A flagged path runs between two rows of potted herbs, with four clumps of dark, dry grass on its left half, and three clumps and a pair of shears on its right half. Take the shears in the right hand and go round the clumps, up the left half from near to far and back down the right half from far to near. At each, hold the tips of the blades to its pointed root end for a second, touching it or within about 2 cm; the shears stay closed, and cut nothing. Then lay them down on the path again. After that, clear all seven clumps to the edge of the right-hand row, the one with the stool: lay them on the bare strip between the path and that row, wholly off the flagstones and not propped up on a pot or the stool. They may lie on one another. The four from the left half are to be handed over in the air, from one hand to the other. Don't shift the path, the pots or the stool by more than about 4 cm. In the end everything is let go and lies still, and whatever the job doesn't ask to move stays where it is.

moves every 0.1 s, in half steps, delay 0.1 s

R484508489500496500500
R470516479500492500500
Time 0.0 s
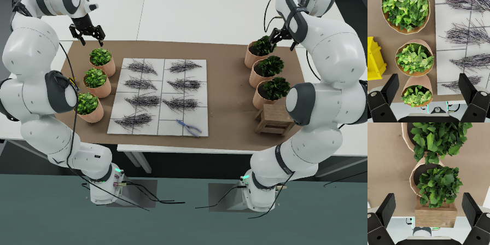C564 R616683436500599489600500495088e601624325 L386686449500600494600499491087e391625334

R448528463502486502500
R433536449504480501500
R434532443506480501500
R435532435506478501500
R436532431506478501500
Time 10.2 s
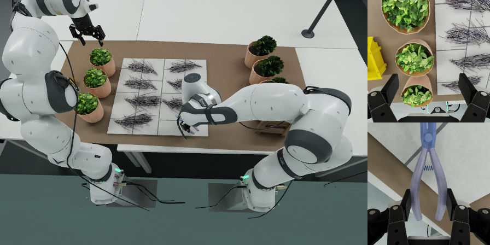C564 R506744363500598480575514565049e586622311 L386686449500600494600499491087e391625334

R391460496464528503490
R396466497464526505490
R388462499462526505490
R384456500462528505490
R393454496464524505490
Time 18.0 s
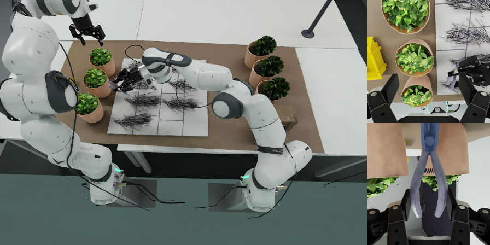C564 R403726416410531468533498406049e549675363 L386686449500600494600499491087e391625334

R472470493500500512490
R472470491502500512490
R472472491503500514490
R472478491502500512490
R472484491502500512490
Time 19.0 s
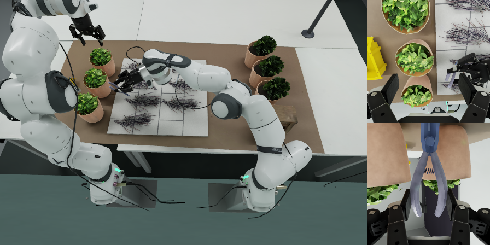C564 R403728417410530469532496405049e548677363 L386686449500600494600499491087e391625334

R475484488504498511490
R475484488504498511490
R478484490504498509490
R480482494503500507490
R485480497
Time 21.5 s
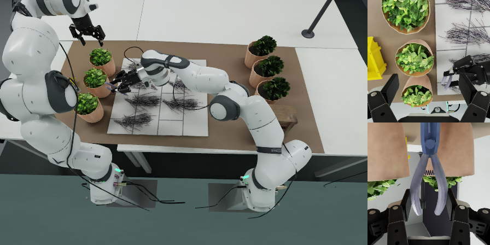C564 R399726415408526469532500405049e547679363 L386686449500600494600499491087e391625334

hold
hold
hold
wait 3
R500468492499496504490
R501434486496494509490
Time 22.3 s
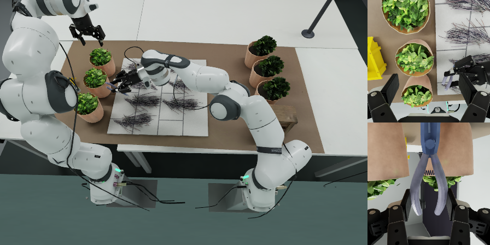C564 R400725415409526469532500405049e547677362 L386686449500600494600499491087e391625334

R496430458494492513490
R490440435493492516490
R484462414493490518490
R481480402495488519490
R481490400495488519490
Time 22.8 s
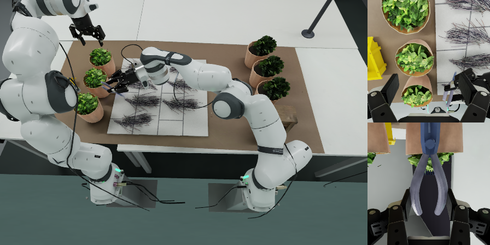C564 R397715404409517462538497408049e549673362 L386686449500600494600499491087e391625334

R484492403496490521490
R490492435499494516490
R490488437499494516490
R489484433499494518490
R485482421498492521490
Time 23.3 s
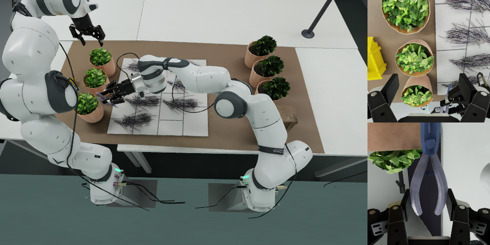C564 R394715388411507456544497410049e549671361 L386686449500600494600499491087e391625334

R485488421497492519490
R486496427497494519490
R488510447499496516490
R489522465499498514490
R491532485500500512490
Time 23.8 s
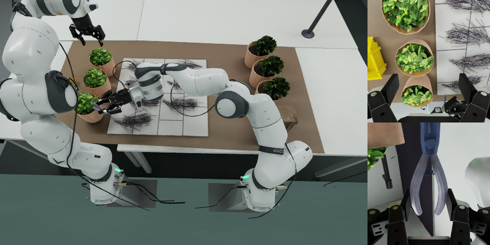C564 R392715373413501450549497413049e549671360 L386686449500600494600499491087e391625334

R492534500500502510490
R489532506500502510490
R489520508500504510490
R488514510502504510490
R488512512502504510490
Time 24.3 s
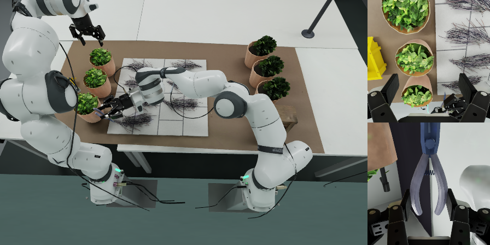C564 R393721372414500450550497414049e548673361 L386686449500600494600499491087e391625334

R488512512502504510490
R488516512502504510490
R486518513502504510490
R486516513502504510490
R486510513502504510490
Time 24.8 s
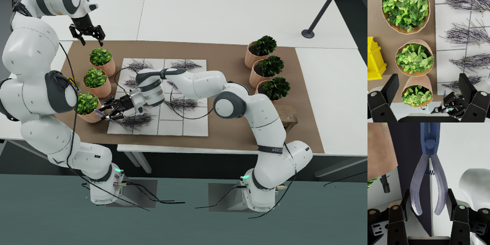C564 R393724371414500450550497414049e548674361 L386686449500600494600499491087e391625334

R487504515502504510490
R487500515502504510490
R487498515502504510490
R487498515502504510490
R487498515500504510490
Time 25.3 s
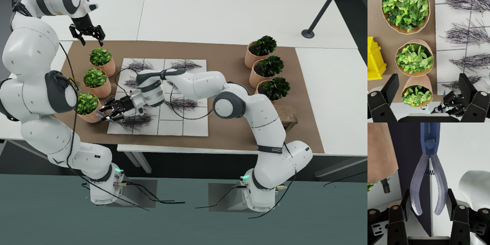C564 R393725372413499450550498413049e548676362 L386686449500600494600499491087e391625334

R488498510500502508490
R489498506
R493498503
R496498499
R499498496
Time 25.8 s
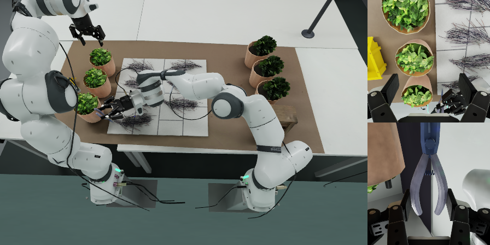C564 R391725374413495452548500413049e547679362 L386686449500600494600499491087e391625334

R501498494
R501500494
R503502495
R503502495
R503502495
R504502497
R504502497
R504502497
R504502497
R504502497
R504504497
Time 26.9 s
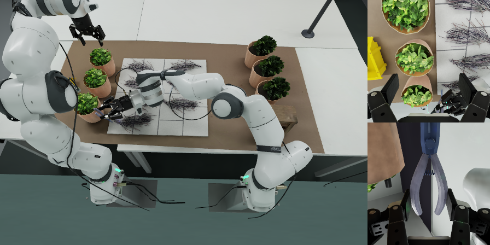C564 R391724374413495451549500413049e547679362 L386686449500600494600499491087e391625334

R504504497
R504506497
R504504497
R504504497
hold
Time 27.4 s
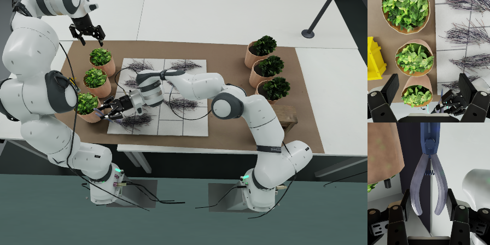C564 R391724373413496451549500413049e547678362 L386686449500600494600499491087e391625334

hold
hold
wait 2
R498468509501504496490
R495436515502506491490
R498434543504508487490
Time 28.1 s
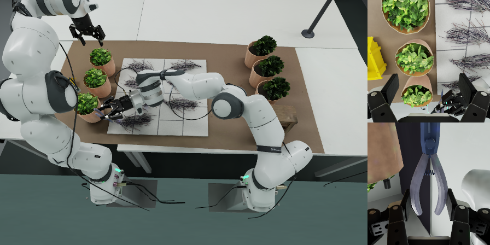C564 R391722374413497452548500412049e547676362 L386686449500600494600499491087e391625334

R500444567505510485490
R503466583507512482490
R504488595505512485490
R499500600506514487490
R493504601506512487490
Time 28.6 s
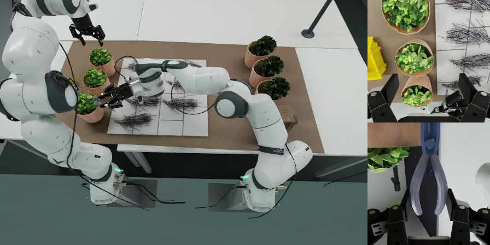C564 R394715388410509457543500410049e549671360 L386686449500600494600499491087e391625334

R487506602506514487490
R482504601504514487490
R479504595504512489490
R477512584503510493490
R475522574503510495490
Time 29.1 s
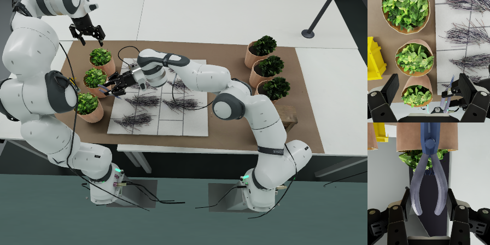C564 R396714406409521464536500407049e547673360 L386686449500600494600499491087e391625334

R476536557502508498490
R478548543
R479552528
R479550516
R479544510
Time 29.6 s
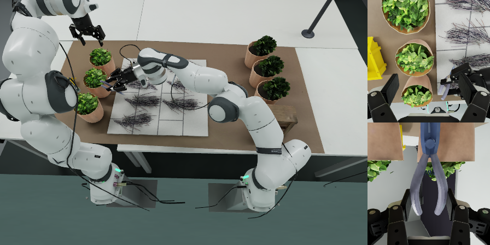C564 R395720413409524468533500406049e545679361 L386686449500600494600499491087e391625334

R481530508
R483524505
R483522505
R485524505
R485526505
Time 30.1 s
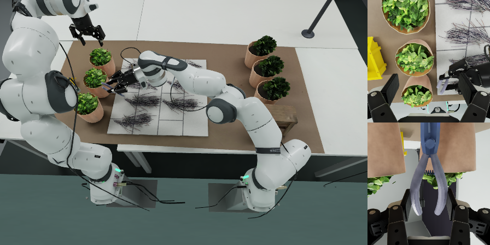C564 R395724413409524468533499406049e544683361 L386686449500600494600499491087e391625334

R485530505
R485524505
R485520505
R485514505503500506490
R484510503503500506490
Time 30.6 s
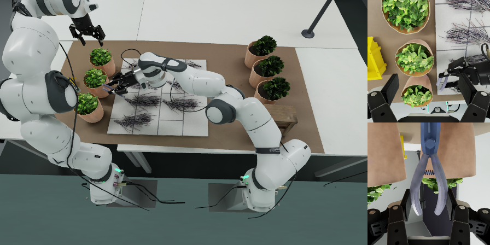C564 R395727413409524468533498406049e543684361 L386686449500600494600499491087e391625334

R486510503503500506490
R486510503503500506490
R487508505503500506490
R489502508503500506490
R494496509
R498490509
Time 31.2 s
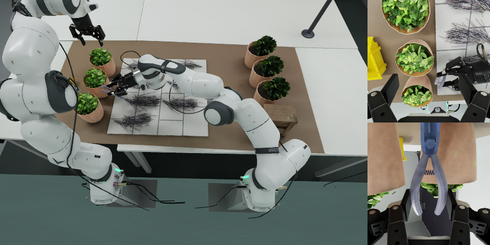C564 R393730413408523468533499406049e542687361 L386686449500600494600499491087e391625334

R501488506
R502488500
R504492497
R503498495
R503500495
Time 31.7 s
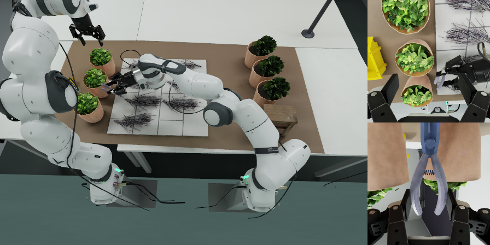C564 R393728414408522468533501406049e542689361 L386686449500600494600499491087e391625334

R503500495
R504500497
R504500497
R504500497
R504502497
R504502497
R504500497
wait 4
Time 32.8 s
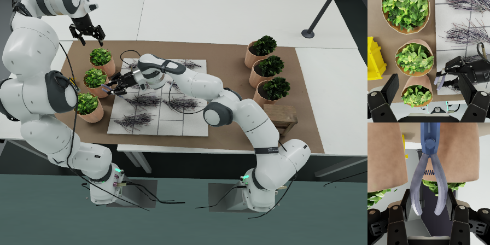C564 R393728414408522468533500406049e542688361 L386686449500600494600499491087e391625334

hold
hold
hold
hold
hold
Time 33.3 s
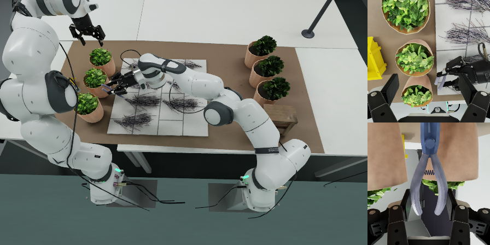C564 R393728413408523467533500406049e543687361 L386686449500600494600499491087e391625334

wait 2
R503466504
R507432505
R535428514500502498490
R563438521
R584460523
R598480524497504496490
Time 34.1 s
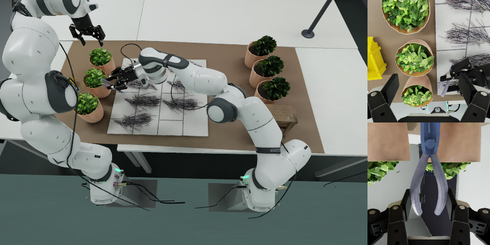C564 R398718417408523469532501405049e547679362 L386686449500600494600499491087e391625334

R602492521
R603498519
R573498509500502502490
R571494511
R572490513
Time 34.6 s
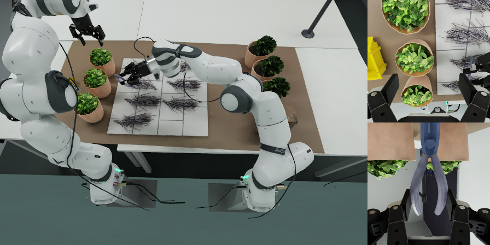C564 R415718422408526469532499405049e559666365 L386686449500600494600499491087e391625334

R581488519501504504490
R564486516
R569486522499504504490
R573484523499504506490
R576484524501504506490
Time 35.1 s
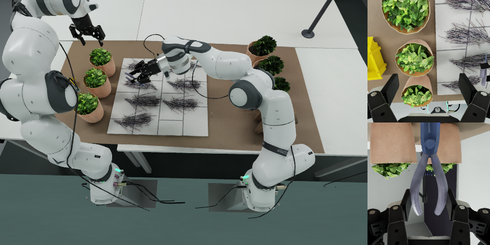C564 R428718425409528470531499405049e566660365 L386686449500600494600499491087e391625334

R574490525501504506490
R566494524501504506490
R548506519501504508490
R536516516501504508490
R518524511501504508490
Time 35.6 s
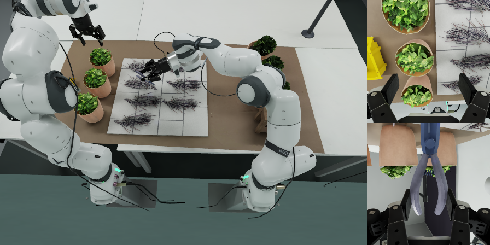C564 R441720429409529470531499405049e572656366 L386686449500600494600499491087e391625334

R508524509500504508490
R500520510500504508490
R495510515501504508490
R494508520502504510490
R492508522502504510490
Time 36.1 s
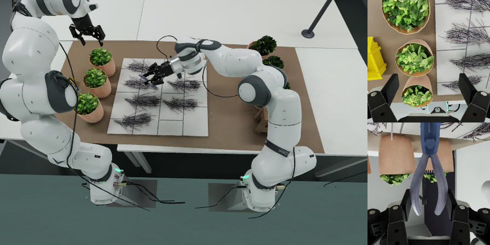C564 R443725427409529470531498405049e573656366 L386686449500600494600499491087e391625334

R490512522502504510490
R490514522500504510490
R490516522500504510490
R488512523500506510490
R488504523502506510490
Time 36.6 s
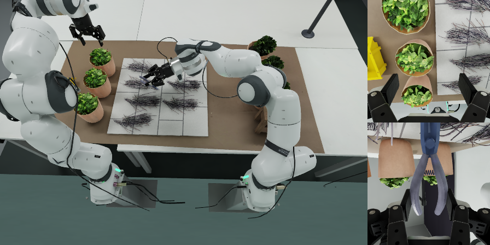C564 R443729427409529469531498405049e573657367 L386686449500600494600499491087e391625334

R488498523502506510490
R488494523502506510490
R488494525502506510490
R488494523502506510490
R490496520501504508490
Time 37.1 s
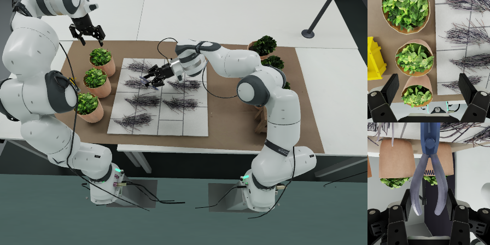C564 R443729428408527471530499405049e573658367 L386686449500600494600499491087e391625334

R489500516
R488498512
R489498508
R493496503
hold
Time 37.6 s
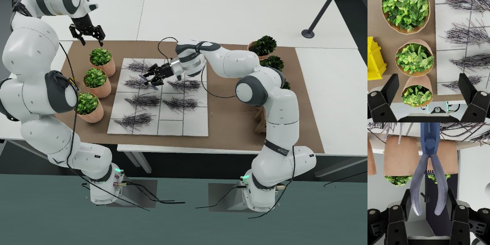C564 R441729430407526472529500404049e572659368 L386686449500600494600499491087e391625334

hold
R504498499
R504500497
R504500497
R504500497
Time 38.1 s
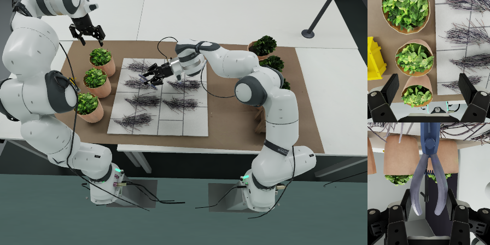C564 R442729430407525472529500404049e572659368 L386686449500600494600499491087e391625334

R504500497
R504500497
R504500497
R504500497
R504500497
R504500497
R504500497
R504500497
R504500497
R504500497
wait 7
R501462504
R502428510498502500490
R501422538498506502490
R500432565499508504490
R498450586499508506490
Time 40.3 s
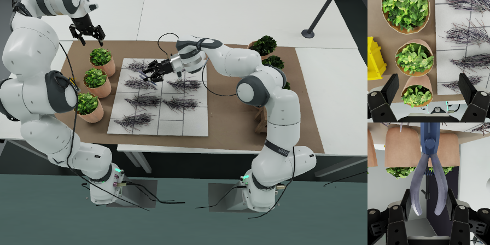C564 R442719433407525474527500404049e573657367 L386686449500600494600499491087e391625334

R495474601498508509490
R490494610498506509490
R485506617498506509490
R483518591499502506490
R482526587501502504490
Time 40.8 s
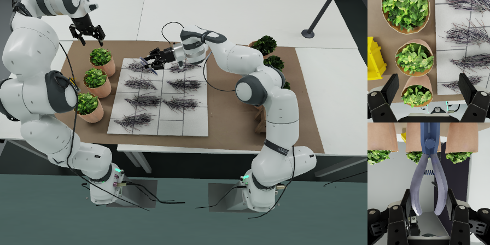C564 R444712449404519479521499402049e572662370 L386686449500600494600499491087e391625334

R479530583500502502490
R480528567
R480538555
R482550544504500499490
R484560534
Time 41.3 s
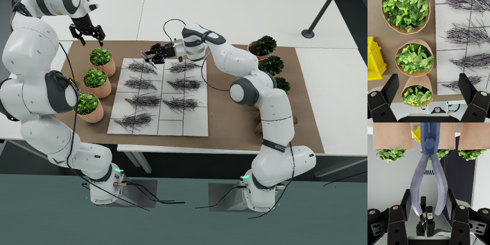C564 R443714459403516481519499402049e570673375 L386686449500600494600499491087e391625334

R486562525
R487560519
R488548514506498497490
R490542512506498497490
R490540510507496497490
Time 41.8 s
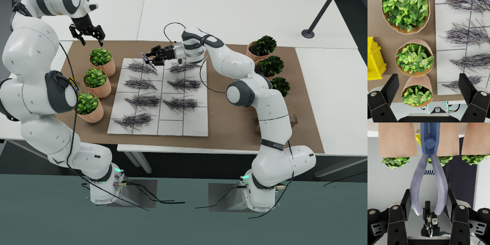C564 R443720461403515481518497402049e568679376 L386686449500600494600499491087e391625334

R490540510507496497490
R490544510507496497490
R489548508507498495490
R491544508507498495490
R491538508507498495490
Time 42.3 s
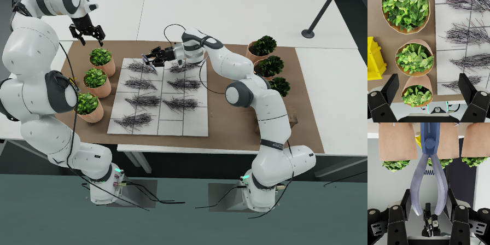C564 R443723461403515481519496402049e568681377 L386686449500600494600499491087e391625334

R491532508509498496490
R492528510509498496490
R492528510509498496490
R492528510509498496490
R492522510507498497490
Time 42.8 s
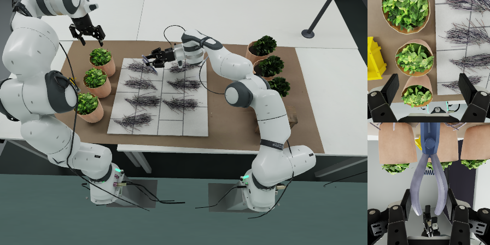C564 R443726461403516480520497402049e567682377 L386686449500600494600499491087e391625334

R492510512506500499490
R496496513
R500488512
R503486507
R504490501
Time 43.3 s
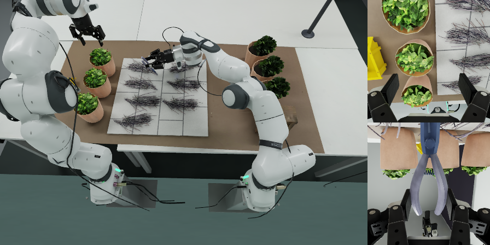C564 R441728462403517481520500402049e566686377 L386686449500600494600499491087e391625334

R504496497
R503500495
R503500493
R503500493
R503500493
R503500493
R503500495
R503500495
R504498497
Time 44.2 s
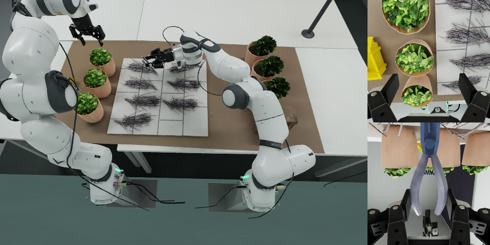C564 R441728462403517481520500402049e566686377 L386686449500600494600499491087e391625334

R504496497
R504496499
hold
hold
hold
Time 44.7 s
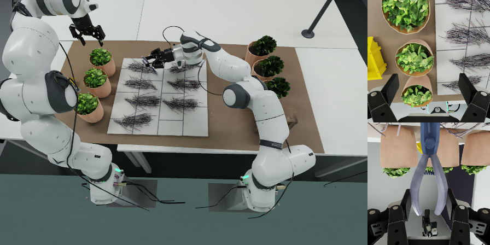C564 R442727462404518480520500402049e566685377 L386686449500600494600499491087e391625334

hold
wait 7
R502464502502498498490
R506430501503496493490
R536430505504494489490
R567446512505492485490
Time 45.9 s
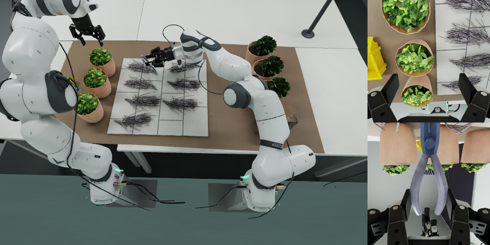C564 R442721462404519480521500402049e567682377 L386686449500600494600499491087e391625334

R593472517505492483490
R578496512503494485490
R579510508501494486490
R580518503501492486490
R586518504503492483490
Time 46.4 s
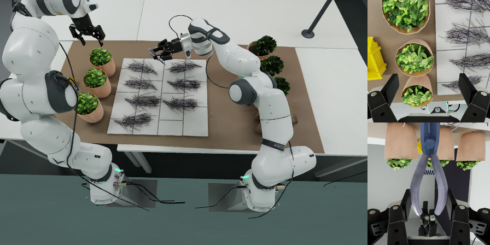C564 R457717466406526477524501403049e573676377 L386686449500600494600499491087e391625334

R569512501501492486490
R574508504503494485490
R578508504503492485490
R589510506503492483490
R572508503502494487490
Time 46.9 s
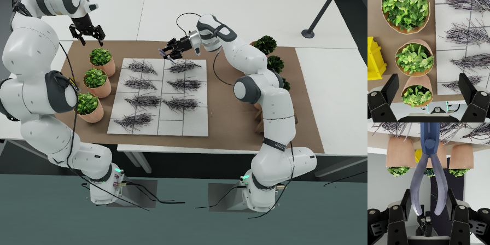C564 R471719468409533474528501404049e578674378 L386686449500600494600499491087e391625334

R576508506502494487490
R578510506503494485490
R589510508503492483490
R568506505504494487490
R572504507504494487490
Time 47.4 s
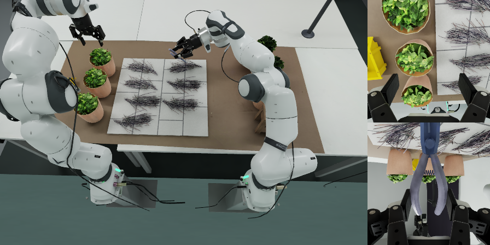C564 R486720471413540472531500405049e583672378 L386686449500600494600499491087e391625334

R575506510504494487490
R585508510505492485490
R582512513506492487490
R574514515506492489490
R555524512504492491490
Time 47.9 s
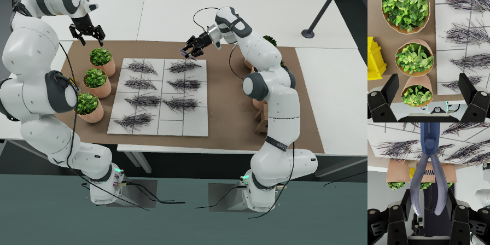C564 R501722472417546470533499406049e587671379 L386686449500600494600499491087e391625334

R539536511505494493490
R518546509505494495490
R506550509506494499490
R500548508506494501490
R500536508506494501490
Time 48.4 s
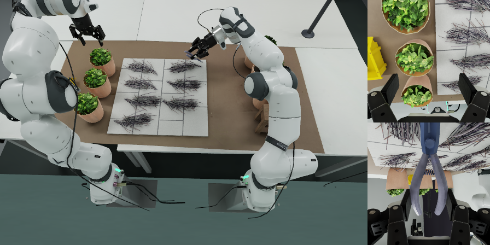C564 R506727472419549468534497406049e589672379 L386686449500600494600499491087e391625334

R498530511508496500490
R498526513508496500490
R498526513508496500490
R498530513508496500490
R498534513510496500490
